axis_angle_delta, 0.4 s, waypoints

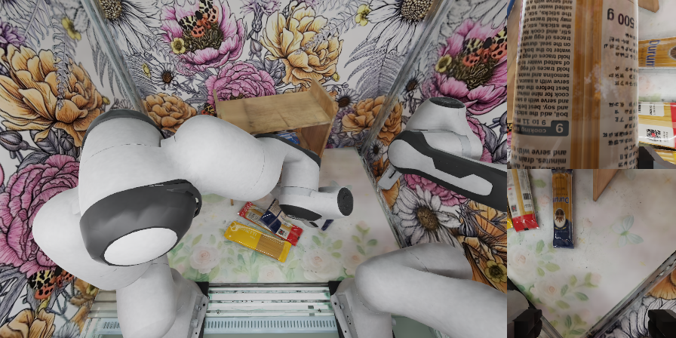R 309 -394 319, 0 0 -100, 74 -67 0, 78. L 268 -57 206, 44 40 -80, -39 -72 -57, 58. Camera -131 58 881, 65 -1 -76, -1 -100 0

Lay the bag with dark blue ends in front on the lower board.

right rotation: -0.34 0.60 -0.72 0.1; gripper: 7.8
left position: 5.1 3.1 3.5; rotation: 0.17 -0.08 -0.98 23.9; gripper: 4.7
